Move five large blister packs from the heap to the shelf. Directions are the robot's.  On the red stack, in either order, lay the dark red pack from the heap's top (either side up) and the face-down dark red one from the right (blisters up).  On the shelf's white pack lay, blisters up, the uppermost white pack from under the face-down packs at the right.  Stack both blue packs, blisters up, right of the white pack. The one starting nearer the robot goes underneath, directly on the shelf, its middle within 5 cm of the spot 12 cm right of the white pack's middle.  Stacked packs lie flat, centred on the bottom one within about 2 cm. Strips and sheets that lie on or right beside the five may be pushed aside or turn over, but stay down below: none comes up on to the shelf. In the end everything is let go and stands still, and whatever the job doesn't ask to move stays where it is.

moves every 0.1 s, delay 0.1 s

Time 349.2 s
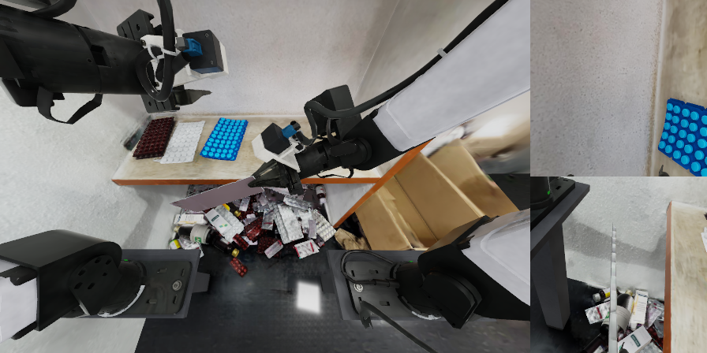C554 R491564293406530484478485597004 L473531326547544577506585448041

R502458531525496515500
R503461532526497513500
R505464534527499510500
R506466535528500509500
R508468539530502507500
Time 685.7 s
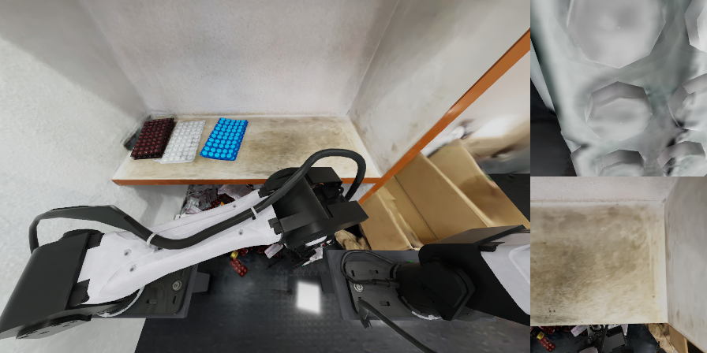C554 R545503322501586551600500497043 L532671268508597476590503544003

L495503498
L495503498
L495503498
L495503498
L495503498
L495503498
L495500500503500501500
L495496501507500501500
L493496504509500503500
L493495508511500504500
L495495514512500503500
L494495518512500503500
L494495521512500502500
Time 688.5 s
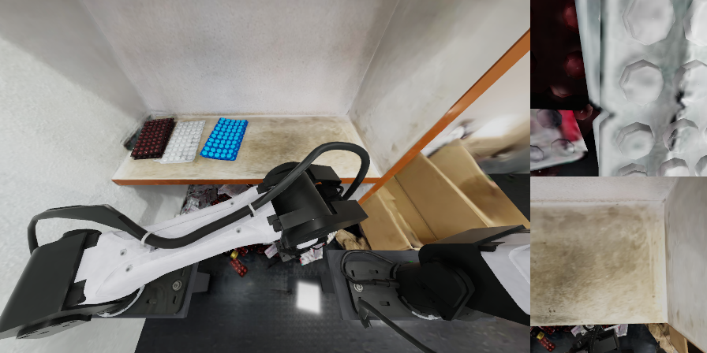C554 R545503322501586551600500497043 L525672279505600504593494536003

L493494521509501501500
L494495519508501502500
L494495518507500502500
L496495516506500502500
L496495514505500501500
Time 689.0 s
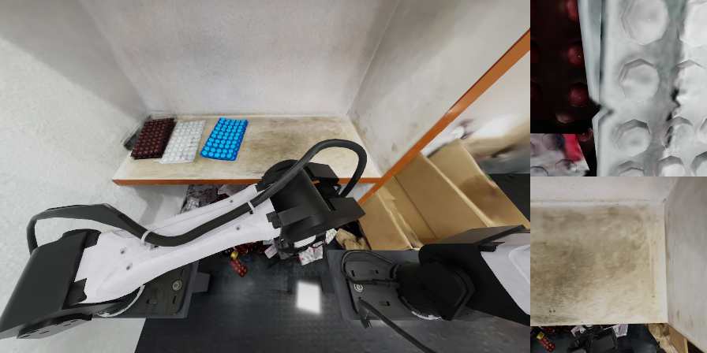C554 R545503322501586551600500497043 L524672281505599509593492535003

L497495513504500501500
L498495510503500501500
L502495507
L504495504
L505495503
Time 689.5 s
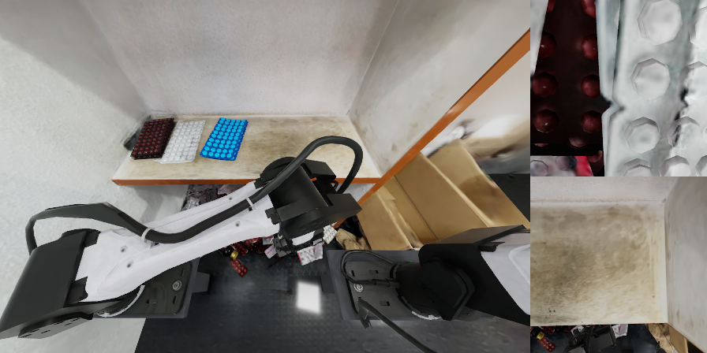C554 R545503322501586551600500497043 L522672284503599512594493535003

L505495502
L506495502
L506497501
L503498500
hold
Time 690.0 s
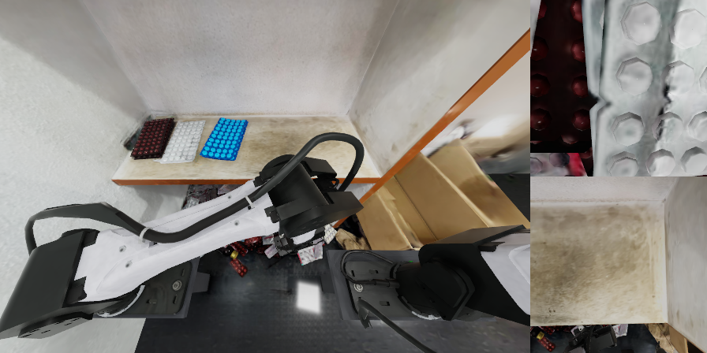C554 R545503322501586551600500497043 L523671285504599513594492534003

hold
L500491496501501499500
L499481494
L496474492503504500500
L495472493506506499500
L489475491509510500500
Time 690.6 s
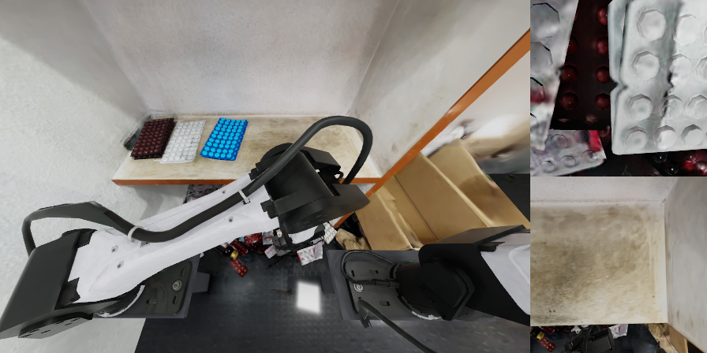C554 R545503322501586551600500497043 L521664284505599514594491534003

L481478490511512501500
L476484492511513502500
L477488495511512503500
L480492497510511503500
L488494498508509503500
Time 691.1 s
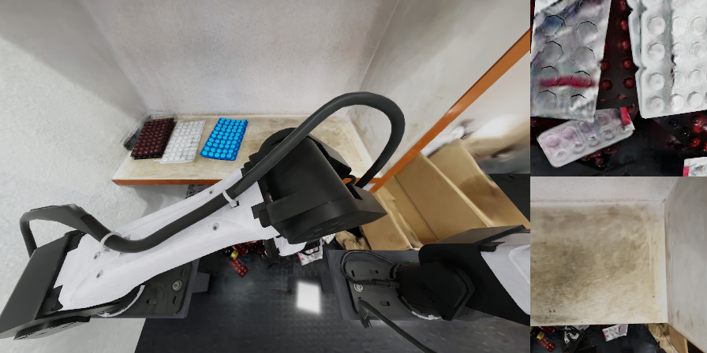C554 R545503322501586551600500497043 L514656281509596525597486520003

L491495498506508502500
L492496498506507501500
L491497497506507501500
L490497497505507502500
L490498497505507502500
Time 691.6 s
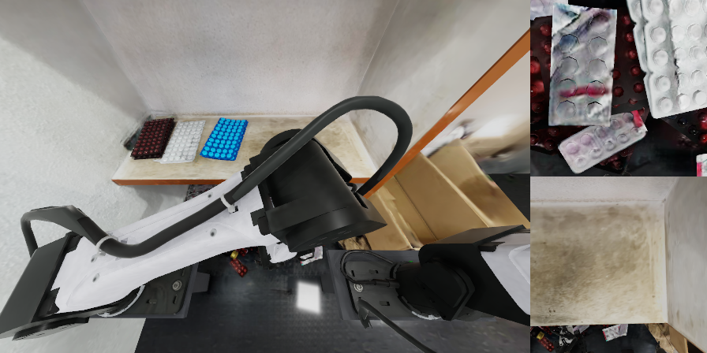C554 R545503322501586551600500497043 L510654281511594531598485511003

L490498497505507502500
L493498497504506502500
L494500497503504502500
L497500497502503501500
L498501497
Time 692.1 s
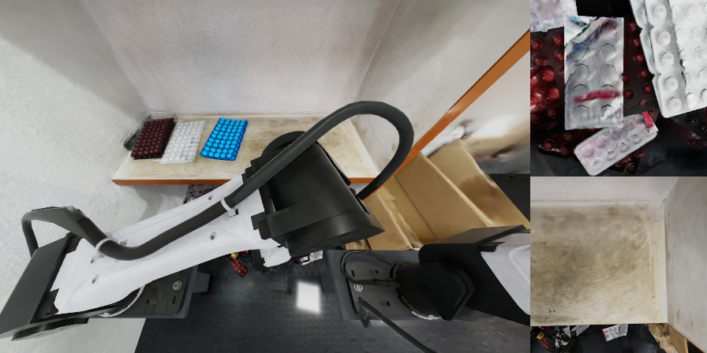C554 R545503322501586551600500497043 L508653281511593535599486506003

L498501496
L498501496
L498501497
L497502499
L498502499
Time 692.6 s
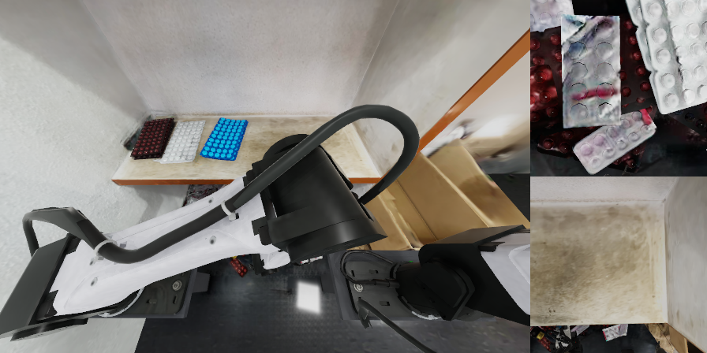C554 R545503322501586551600500497043 L508653281512593535599486504003

L497502499
L497502499
L497502499
L497502499
L497502499
L497502499
L496511499494502502500
L494520499489504503500
L494528498484505504500
L496531499481506504500
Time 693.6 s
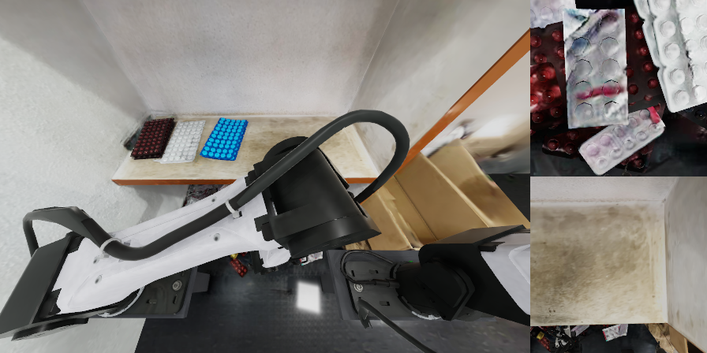C554 R545503322501586551600500497043 L507655281511594531599488502003

L500529497481506502500
L501525495483506501500
L501519494486506500500
L502515495490504499500
L502513496493502499500
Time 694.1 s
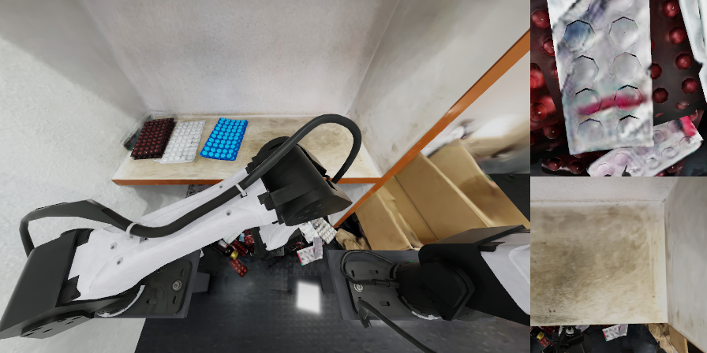C554 R545503322501586551600500497043 L505665281508599514600493498003

L501513497495501499500
L500512498496500500500
L500510499496499500500
L501510500496499499500
L501510500497499499500
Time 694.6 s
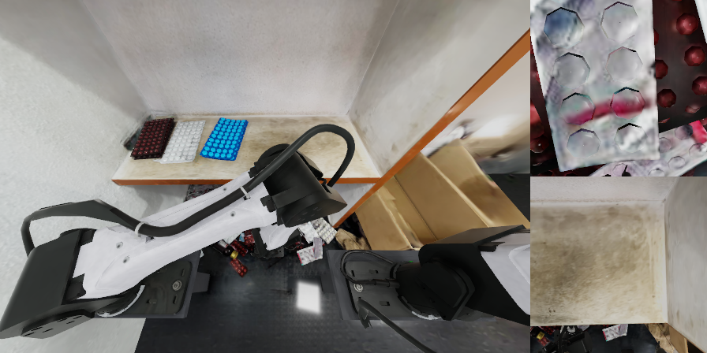C554 R545503322501586551600500497043 L505669280508599511600493496003

L500510499497498499500
L500507499497498499500
L501504500497498499500
L501504500497498500500
L501504500497498499500
L502504500497498499500
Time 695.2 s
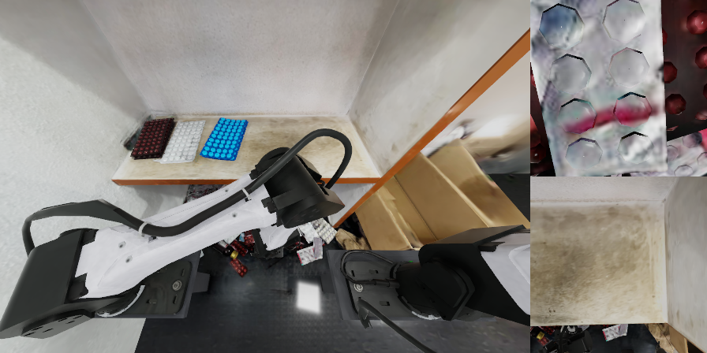C554 R545503322501586551600500497043 L505670280507599510600493496003

L502504500
L501503500
L502503500
L502503500
L502503500
L502503500
L502503500
L502503500
L502502500
L503500500
L503498500499499500500
L503497500499499501500
L503497500
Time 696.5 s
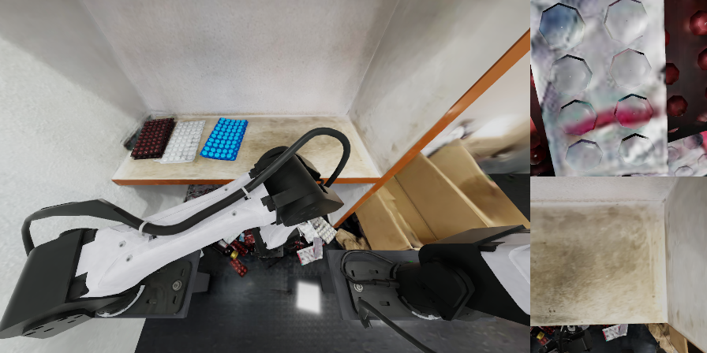C554 R545503322501586551600500497043 L505670280507599509600493496003

L504497500
L504497504
L504498508
L505498512501499499500
L505498515
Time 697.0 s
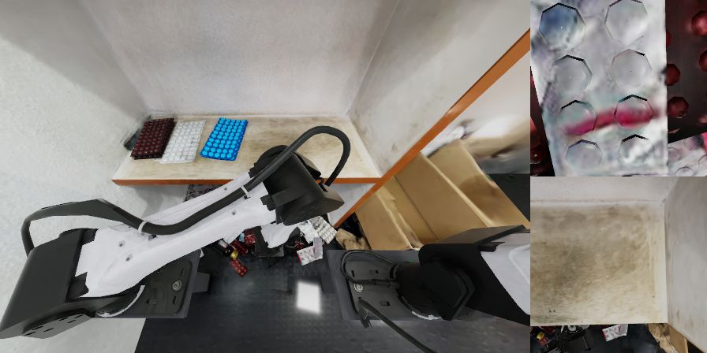C554 R545503322501586551600500497043 L505670280506600508600494497003

L506498519503500500500
L506499522505500500500
L507499525507499500500
L505500526508499501500
L505501526508499502500
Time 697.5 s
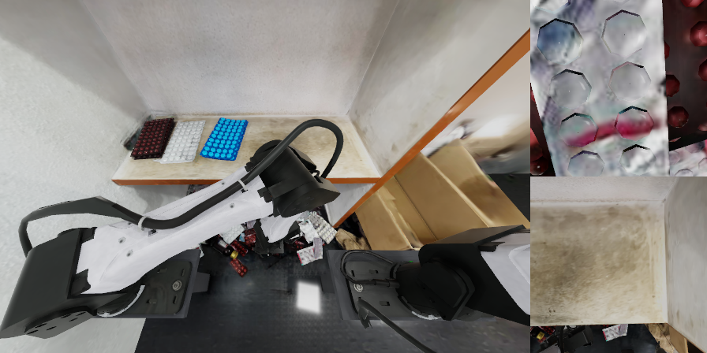C554 R545503322501586551600500497043 L505670282506600505600494497003

L505502529509499502500
L505502531510498502500
L505503532511498502500
L503504532512498503500
L502505532512498503500
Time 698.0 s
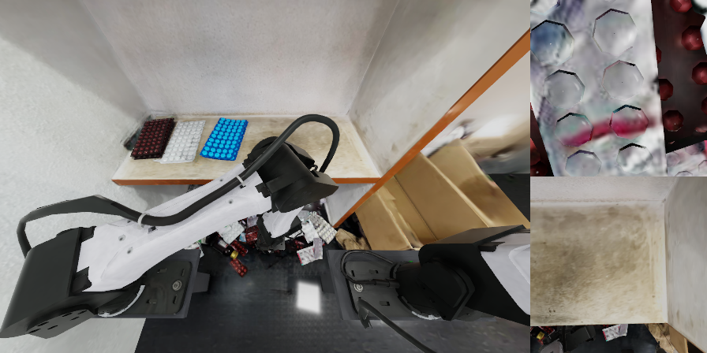C554 R545503322501586551600500497043 L506670285504600506600496496003

L502505535513498503500
L500500500500500500500
L500500500
L497500494
L498500494
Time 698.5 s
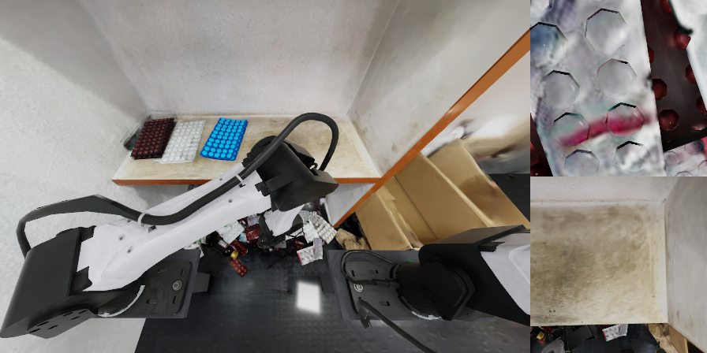C554 R545503322501586551600500497043 L507670286504600507600497495003

L498491494501499500500
L498481495502499499500
L498473495505498498500
L505466499509497496500
L513462504515496493500
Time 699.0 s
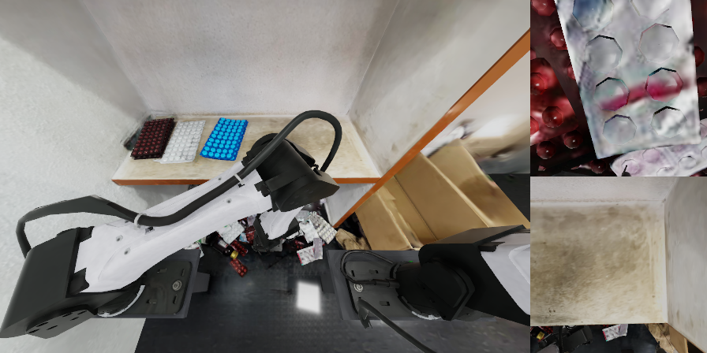C554 R545503322501586551600500497043 L503667283503600508600498496003

L513461506518495493500
L507463505520493493500
L503466505521492494500
L503475506516493495500
L505482508511494497500
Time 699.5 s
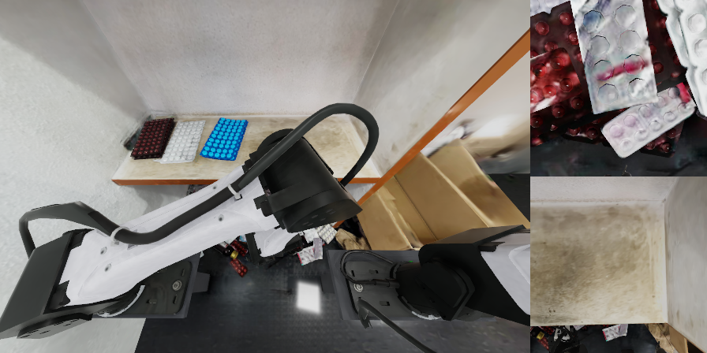C554 R545503322501586551600500497043 L504657282510596528599490497003

L508486510507495497500
L509487508505497497500
L510488506504498497500
L510488505503499497500
L509490504502499497500
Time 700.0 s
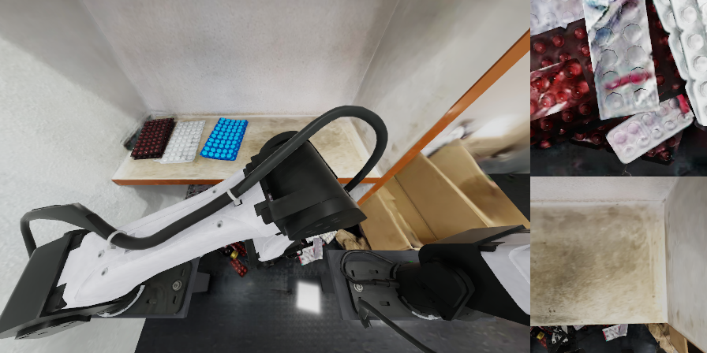C554 R545503322501586551600500497043 L504655284510594534599490500003

L504494502
L500498500
hold
hold
hold
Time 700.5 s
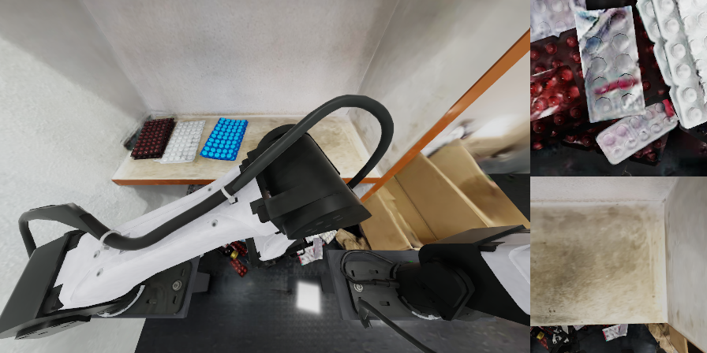C554 R545503322501586551600500497043 L505653284511593535599488501003

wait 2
L497509499496501501500
L493518498492503503500
L490527497488504504500
L484535496486504506500
L482530493488504506500
L482527491488505506500
L484525492488505505500
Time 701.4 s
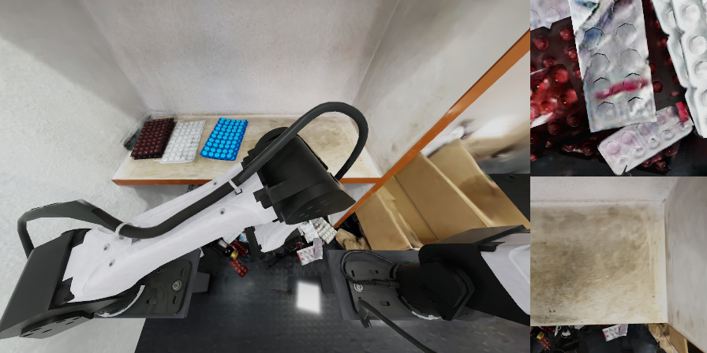C554 R545503322501586551600500497043 L505659285510596526599489500003

L484526493489504505500
L485524492491503504500
L487522492493503503500
L488520493495502503500
L488520494495501503500
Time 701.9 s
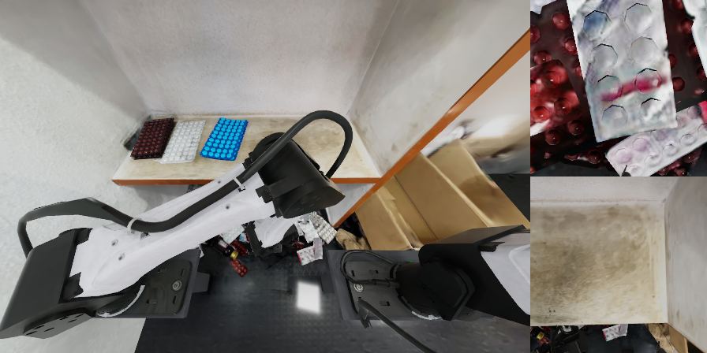C554 R545503322501586551600500497043 L503664284509598519600491498003

L488517494496501503500
L488517494496501503500
L487518494496501503500
L487517494496501503500
L486514494496501503500
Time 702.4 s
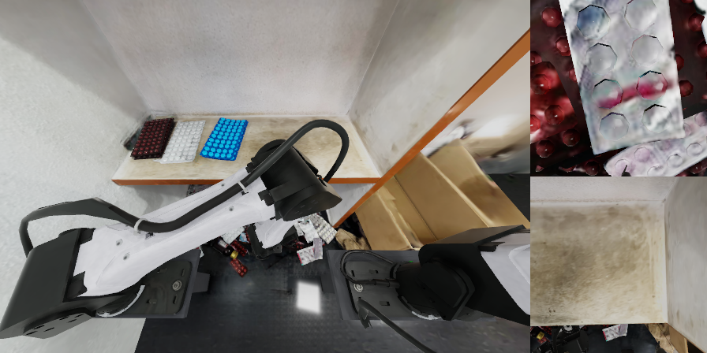C554 R545503322501586551600500497043 L504667284509598519600491497003

L487512494496500503500
L487512495496500503500
L488511495496500503500
L487511495496500503500
L489509495497501503500
L493506496
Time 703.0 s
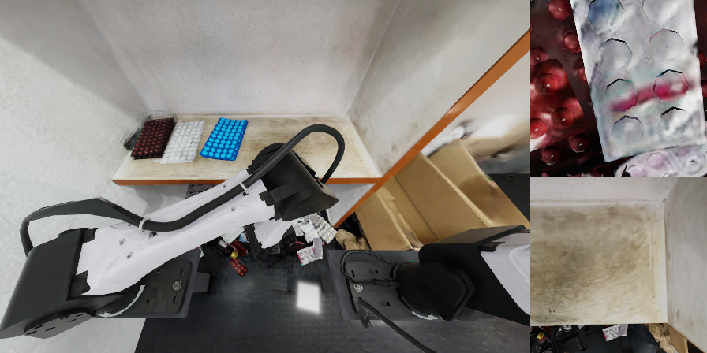C554 R545503322501586551600500497043 L502669284508598517600493497003

L498502498
hold
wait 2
L499500503
L497500505
L497501508
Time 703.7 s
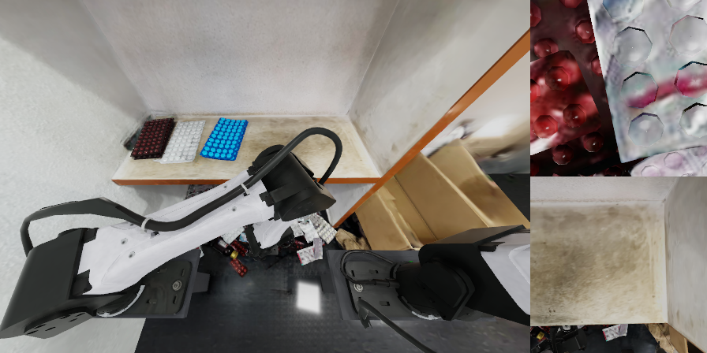C554 R545503322501586551600500497043 L500670283507599515600494497003

L498501509501500499500
L500501509
L499501509502500500500
L501501510503500501500
L502500511504500501500
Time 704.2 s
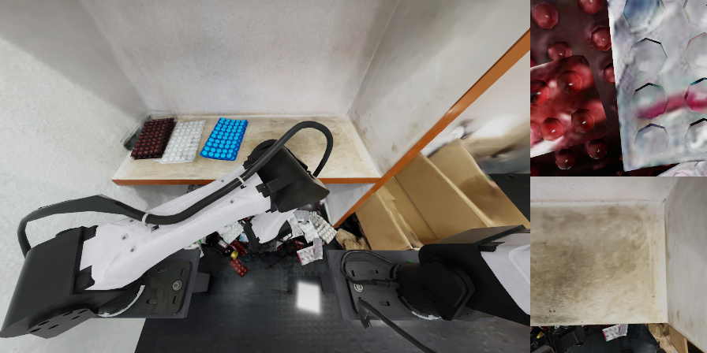C554 R545503322501586551600500497043 L500671286507599516600494497003

L502500512505500501500
L501500514505500501500
L501500513505499501500
L501500514506499502500
L502500515507499502500
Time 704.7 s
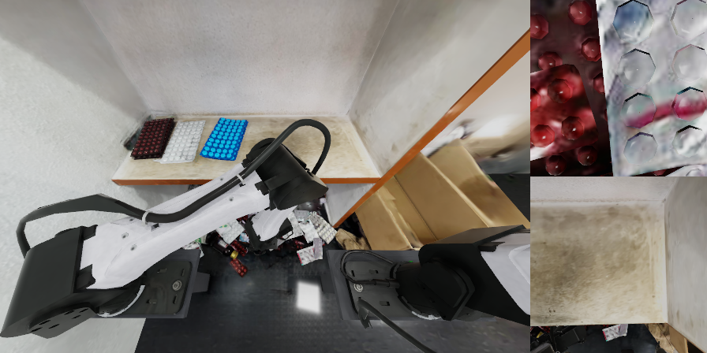C554 R545503322501586551600500497043 L500671288507598516600493496003

L502500515507499502500
L502500515507499501500
L502500515507499501500
L501500514506499501500
L500500513506498502500
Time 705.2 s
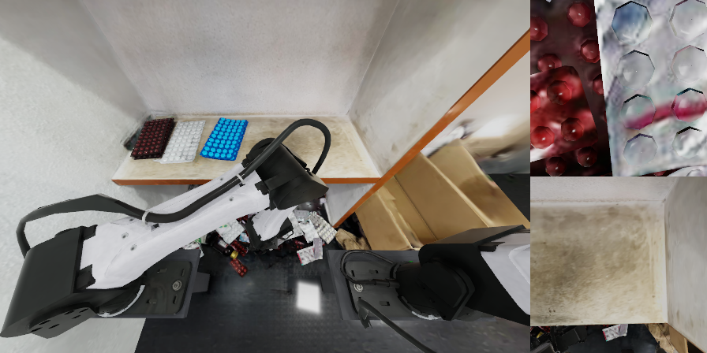C554 R545503322501586551600500497043 L500671288506598517600494496003

L501500513506498501500
L502500513506498501500
L501500512506498501500
L501500512505498501500
L501500512505498501500
L502500512505498500500
L502500512505498500500
L501500511505498501500
L500500511505498501500
L501500512505498500500
L501500512505498500500
L500500511505498501500
L500500511505498501500
L500500511505498501500
L501500514506498501500
L501500517507498502500
L502500520508498502500
L503500523509498502500
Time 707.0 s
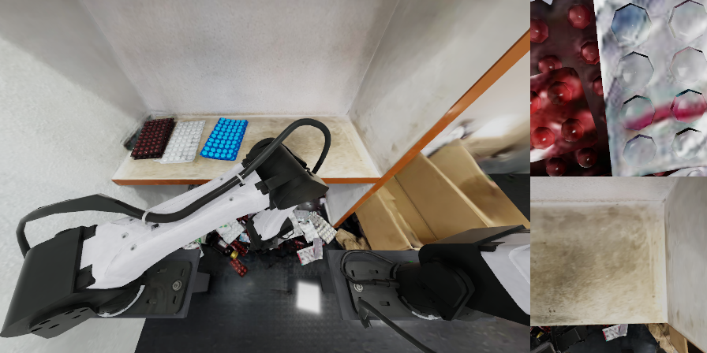C554 R545503322501586551600500497043 L501671289505598518600495495003

L502500525510498502500
L502501525510498502500
L501501523509498502500
L500501520508498502500
L498501517507498503500
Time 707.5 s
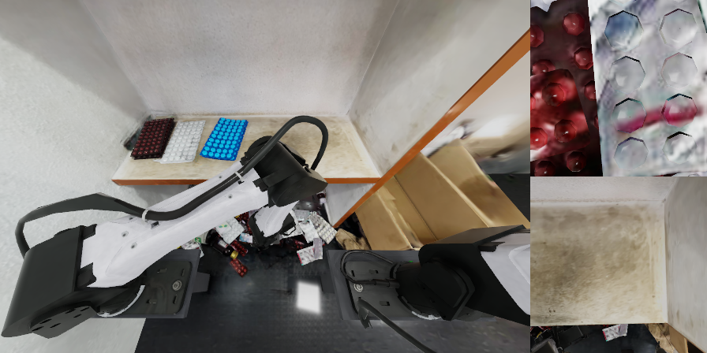C554 R545503322501586551600500497043 L502671294504597524600497496003

L497502515507499503500
L496502512506499502500
L495502508505499502500
L493502506503499503500
L494502506503499502500
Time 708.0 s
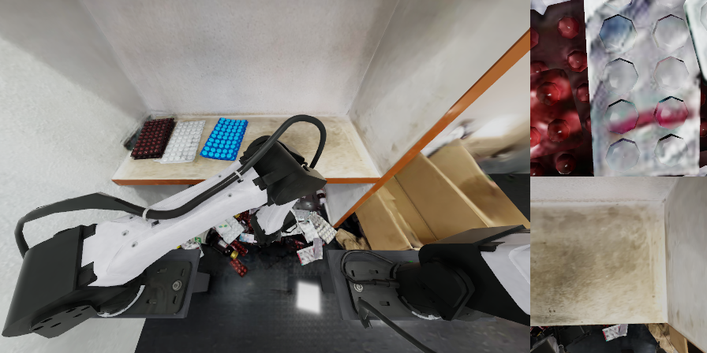C554 R545503322501586551600500497043 L503671297504596528600497496003

L494502506503499502500
L494502505503499502500
L494502504503499502500
L494502503502499502500
L494502502
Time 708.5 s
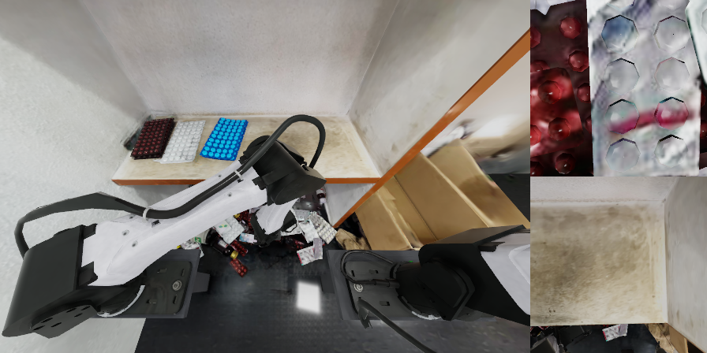C554 R545503322501586551600500497043 L503671298503596529600498496003

L495502501
L495502500
L496502500
L496502499
L496502499
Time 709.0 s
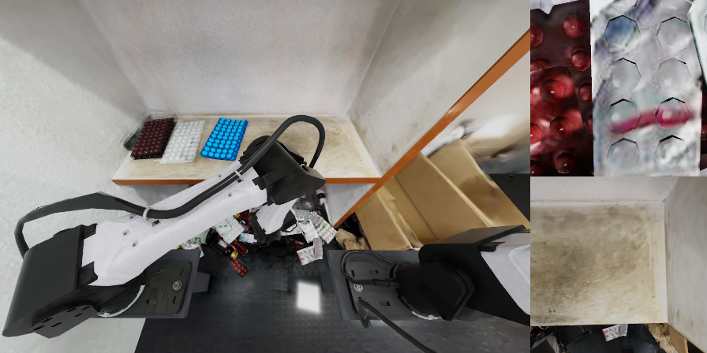C554 R545503322501586551600500497043 L503671299503595530600499496003

L496502499
L496502499
L496502499
L496502499
L496502499
L496500491
L496499484
L496490482
L497482481500499500500
L504471483502499498500
L519460492505498494500
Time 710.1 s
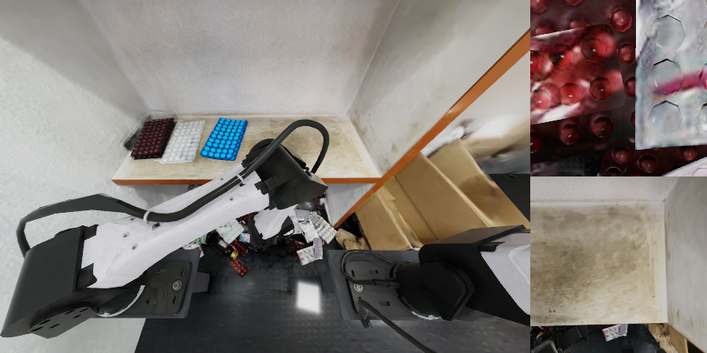C554 R545503322501586551600500497043 L497670294497596529600504496003

L536453498509498489500
L540452498511497488500
L536456494512496488500
L532460491513495489500
L525470495510496490500
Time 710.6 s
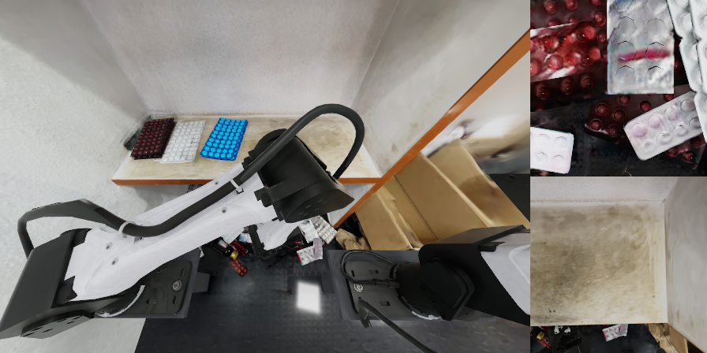C554 R545503322501586551600500497043 L503658290503592539600498497003

L521477499506496492500
L516483502503497493500
L515484501502498494500
L515485500502499495500
L516485500501499495500
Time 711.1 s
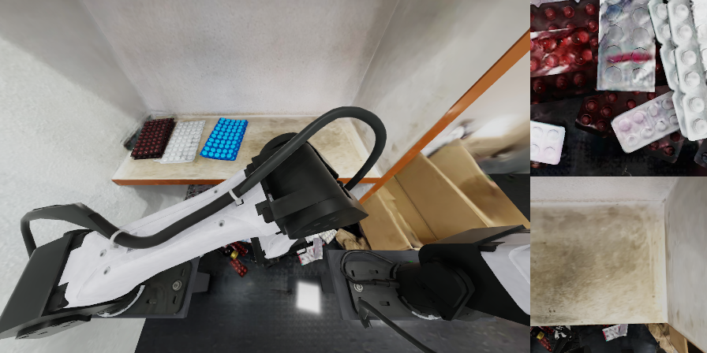C554 R545503322501586551600500497043 L504655290504590544600495500003

L516488500501500495500
L510493499500501497500
L502498498
L499500498
hold
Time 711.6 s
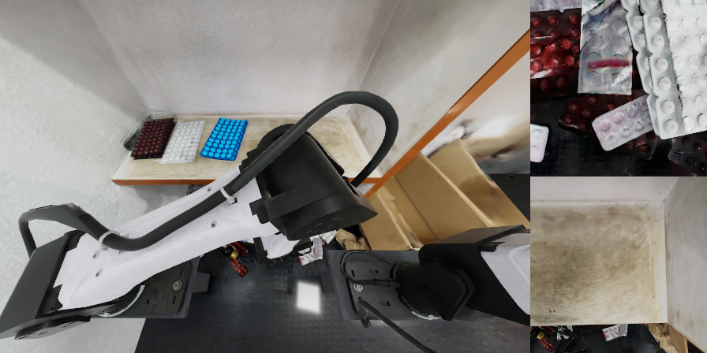C554 R545503322501586551600500497043 L508651290508589545600491500003

L502500499
L502500499
L502500500
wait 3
L492502507501496501500
L482504515503492502500
L473507522505489504500
L463510527506486506500
L456515528506485507500
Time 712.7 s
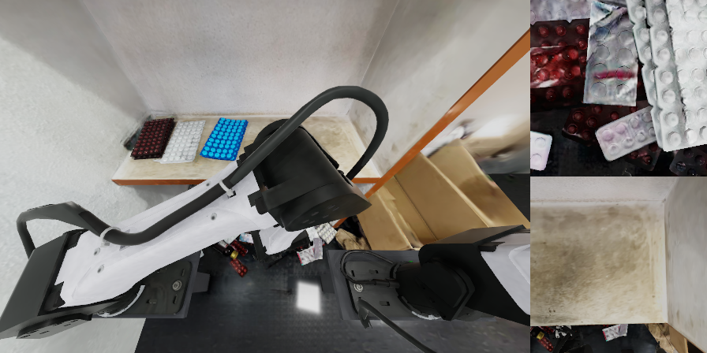C554 R545503322501586551600500497043 L506651294506588547599491505003

L451519525506485508500
L452522524506485509500
L456523524506486508500
L462526522506487507500
L464527517505489507500
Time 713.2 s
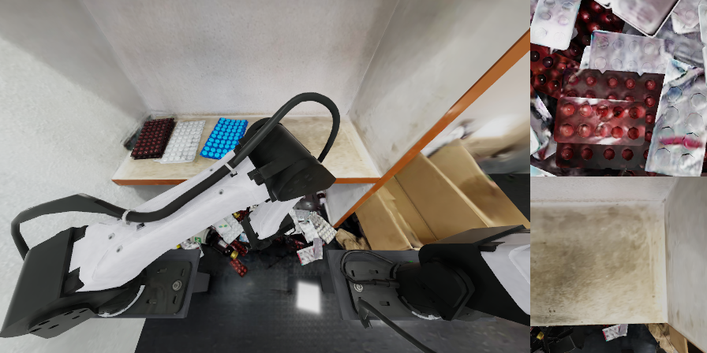C554 R545503322501586551600500497043 L493656304492585552597495522003

L470524510504492507500
L476521505503495506500
L481521502502497505500
L483521500501497504500
L482520499501497504500
